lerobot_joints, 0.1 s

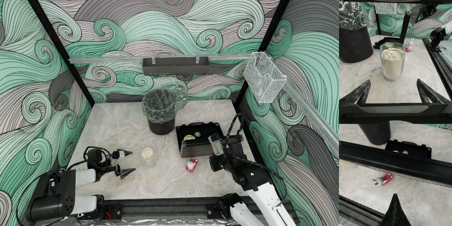R joints 18 41 48 -56 -1 0, 200 -230 195, 62 24 -75, 35 -94 -2, 0. L joints 8 79 12 19 75 45, 224 174 91, 32 -93 -19, -94 -33 2, 95. Camera -114 -41 868, 65 1 -76, -1 -100 -2
{"right_j1.pos": 18.2, "right_j2.pos": 40.8, "right_j3.pos": 48.2, "right_j4.pos": -56.5, "right_j5.pos": -1.3, "right_j6.pos": -0.1, "right_grip.pos": 0, "left_j1.pos": 8.4, "left_j2.pos": 78.8, "left_j3.pos": 12.4, "left_j4.pos": 19.4, "left_j5.pos": 74.7, "left_j6.pos": 44.9, "left_grip.pos": 100}

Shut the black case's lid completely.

{"right_j1.pos": 18.0, "right_j2.pos": 39.8, "right_j3.pos": 48.2, "right_j4.pos": -54.4, "right_j5.pos": -0.6, "right_j6.pos": -0.3, "right_grip.pos": 0, "left_j1.pos": 8.4, "left_j2.pos": 78.8, "left_j3.pos": 12.4, "left_j4.pos": 19.4, "left_j5.pos": 74.7, "left_j6.pos": 44.9, "left_grip.pos": 100}
